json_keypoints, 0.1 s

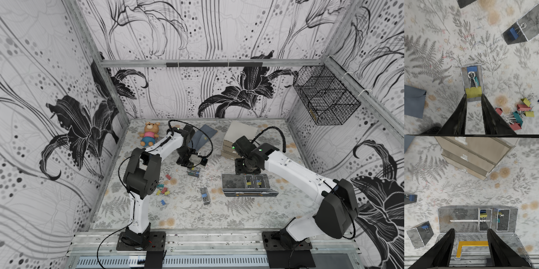R 273 -147 151, 31 0 -95, -2 -100 0, 56. L 333 110 84, -9 -23 -97, -92 39 -1, 24. Camera -123 51 882, 64 0 -76, -1 -100 0
{"right": {"points": [236.2, -146.8, 265.2, 273.6, -109.3, 151.0, 272.4, -185.4, 151.0]}, "left": {"points": [343.7, 137.6, 199.9, 312.7, 119.0, 83.3, 353.5, 101.4, 83.7]}}

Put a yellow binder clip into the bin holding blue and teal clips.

{"right": {"points": [236.2, -147.0, 265.2, 273.6, -109.6, 151.1, 272.4, -185.1, 150.9]}, "left": {"points": [343.0, 135.2, 198.8, 312.9, 114.4, 82.9, 348.2, 99.1, 82.9]}}
